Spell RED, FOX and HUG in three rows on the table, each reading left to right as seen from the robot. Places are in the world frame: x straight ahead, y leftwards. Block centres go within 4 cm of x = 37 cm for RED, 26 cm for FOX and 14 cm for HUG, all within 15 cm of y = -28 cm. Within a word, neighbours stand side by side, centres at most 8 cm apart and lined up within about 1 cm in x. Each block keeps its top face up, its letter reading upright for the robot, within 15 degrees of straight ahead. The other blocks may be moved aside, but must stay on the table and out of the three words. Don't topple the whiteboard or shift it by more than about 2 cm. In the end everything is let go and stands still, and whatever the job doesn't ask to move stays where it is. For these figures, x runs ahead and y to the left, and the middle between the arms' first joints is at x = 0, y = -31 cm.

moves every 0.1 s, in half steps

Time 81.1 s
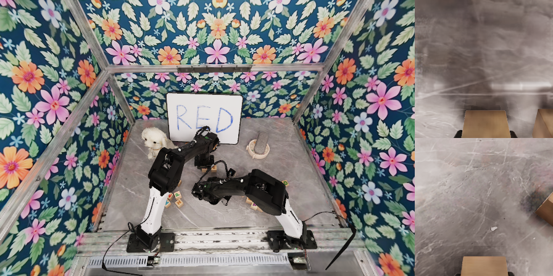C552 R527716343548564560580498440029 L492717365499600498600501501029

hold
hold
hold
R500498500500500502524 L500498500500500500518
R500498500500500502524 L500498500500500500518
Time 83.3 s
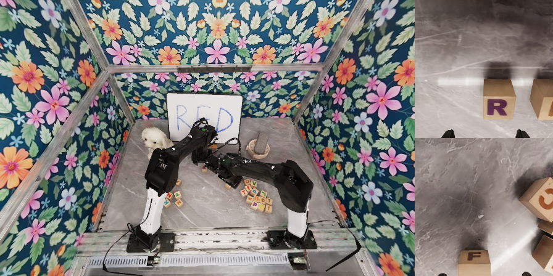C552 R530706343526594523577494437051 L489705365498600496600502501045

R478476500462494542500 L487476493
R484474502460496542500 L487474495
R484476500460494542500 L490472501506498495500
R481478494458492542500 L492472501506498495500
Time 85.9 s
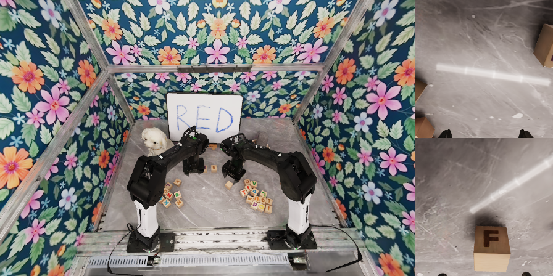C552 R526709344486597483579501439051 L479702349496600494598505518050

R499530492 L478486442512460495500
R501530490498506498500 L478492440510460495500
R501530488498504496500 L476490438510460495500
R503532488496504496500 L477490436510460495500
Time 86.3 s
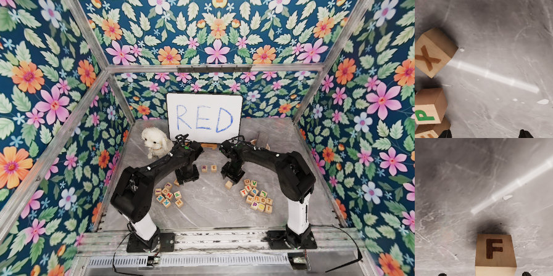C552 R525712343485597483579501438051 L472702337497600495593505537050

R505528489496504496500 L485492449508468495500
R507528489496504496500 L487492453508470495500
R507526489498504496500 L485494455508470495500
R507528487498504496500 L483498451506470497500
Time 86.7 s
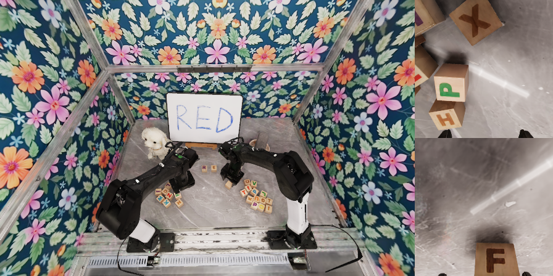C552 R525715343486597483579501438051 L468702328498600496586504550050

R507528485496504496500 L485496455506472497500
R509524487496504496500 L488496463504476498500
R509518489496504496500 L488500465504480498500
R509512491498504496500 L494498477502486498500
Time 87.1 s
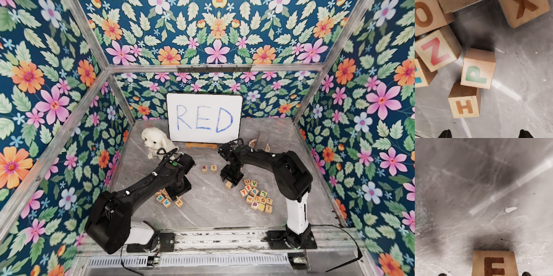C552 R524717342486597482579500438051 L465702323499600497581503559050

R509510491498504496500 L496500478502488498500
R509510489496504496500 L496500480502490498500
R509510489496504496500 L496502480502492498500
R507508491 L498500482502492498500
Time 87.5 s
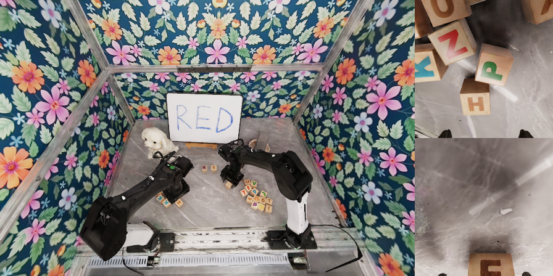C552 R525717342487597482578499438051 L463702319499600498577502564050

R505506493 L500500484502492498500
R504504498 L500502484502494498500
L499504486502492498500
L497506488502492498500
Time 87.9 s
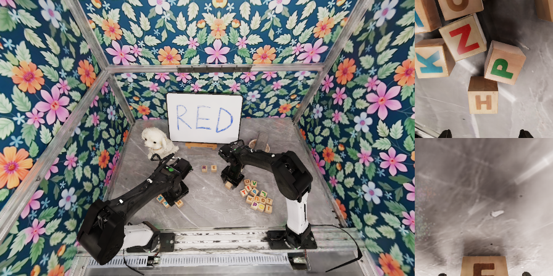C552 R525718341487597481578498437051 L462703317499600498574503567050

L497506492502492498500
L502502496
L504500502
L506498503
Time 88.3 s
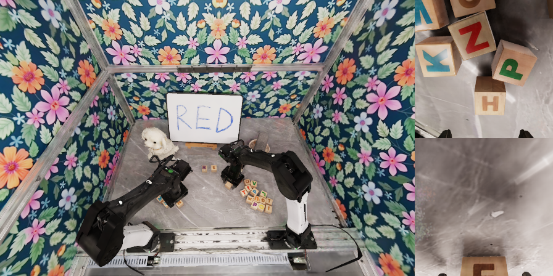C552 R526718341487597481578498437051 L461703316498600497573503568050

L506498501
L506498501
L504498502
hold
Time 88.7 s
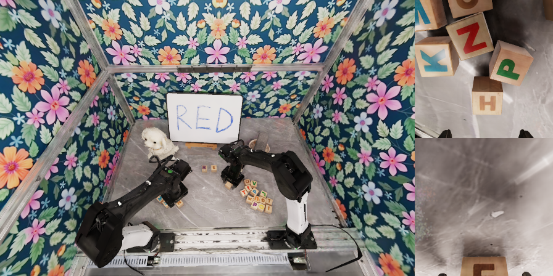C552 R526718341487597481578498437051 L462703317499600498572502569050

hold
hold
hold
L504520502
L507538505502502498500
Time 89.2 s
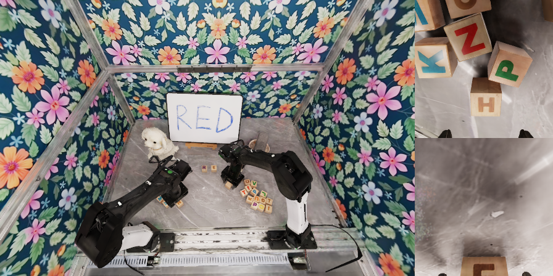C552 R526718341487597481578498437051 L462704317500600499572501569050

L507534505
L509534507
L509534507
L506530503
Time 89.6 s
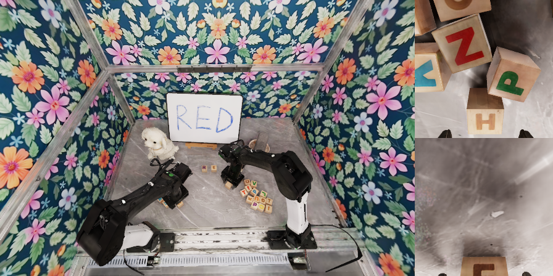C552 R526718341487597481578498437051 L462709317500600500572500569050

L504528502
L504524504
L504522502498500500500
L502524500
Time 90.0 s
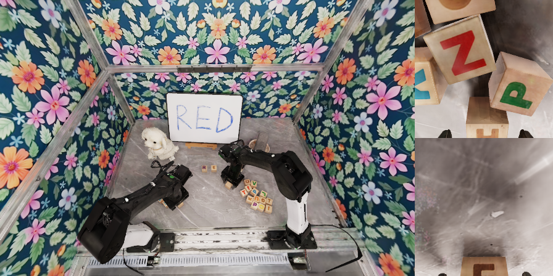C552 R526718341487597481578498437051 L462713317500600500572500569050

L502522502
L502522500
L502520500496502502500
L502520498
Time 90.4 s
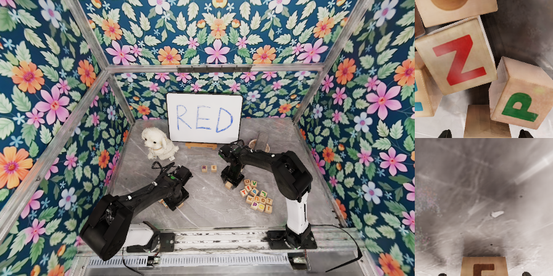C552 R526718341487597481578498437051 L462715317500600500572500569050

L502516498
L500510498
L500506500
L500506500
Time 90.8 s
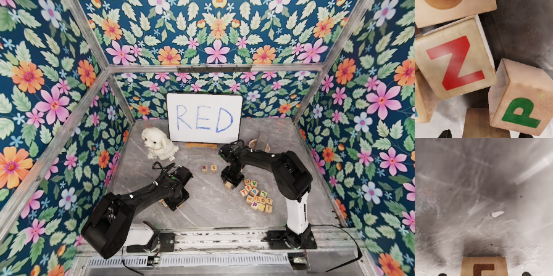C552 R526718341487597481578498437051 L462716317500600500573500569050

L500506498
L500506498
L500504498
hold
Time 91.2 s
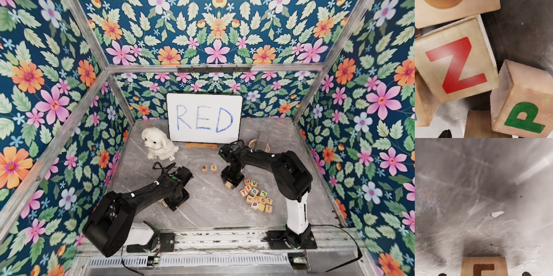C552 R526718341487597481578498437051 L462717317499600498573502569050

hold
hold
hold
R500498500500500500460 L500500500500500500460
R500498500500500500460 L500500502500500500460
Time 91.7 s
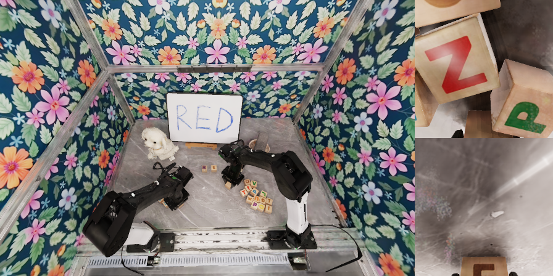C552 R526718341487597481578498437031 L462717317499600498573502569031

R498498500500500500467 L500500502500500500468
R500498500500500500472 L500494500500500500472
R500498500500500500472 L500494500500500500472
R500498500500500500472 L500494500500500500472
R498478500 L500472500
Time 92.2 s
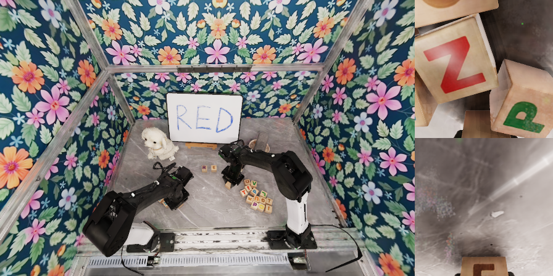C552 R526718341487597481578498437029 L462717317499600498573502569029

R500460500 L500448500
R500436500 L500422502
R500418500 L500408500
R502426498513500493490 L493422493
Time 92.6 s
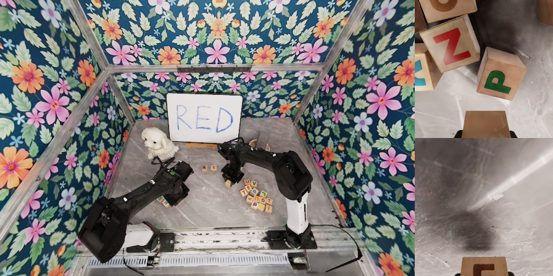C552 R525713342488597480578496437029 L463706319501600501573499569029

R504436498526500483490 L486442485
R506450495536498474490 L476464482492500503490
R506460499543500469490 L472474485494500503490
R511464509547502467490 L473480491
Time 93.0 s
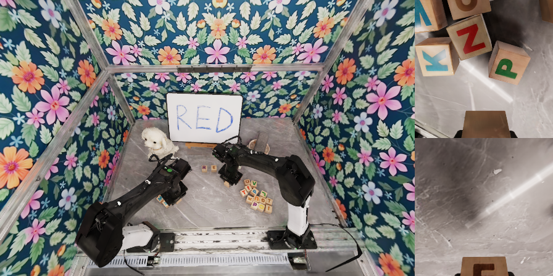C552 R523708339499600492579496439029 L461702317499600498573502569029

R516464515551504465490 L474482497
R518466516553504465490 L476486498
R518470516555506464490 L478490498
R518474518555506464490 L486492497
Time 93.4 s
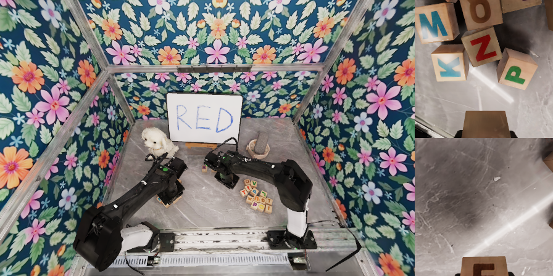C552 R522707339513599510580496440029 L458701317499600498573502569029

R522482520555506464490 L490492497
R524490520554506462490 L494494497
R528500519554506460490 L494494497
R528506519554506458490 L494494497
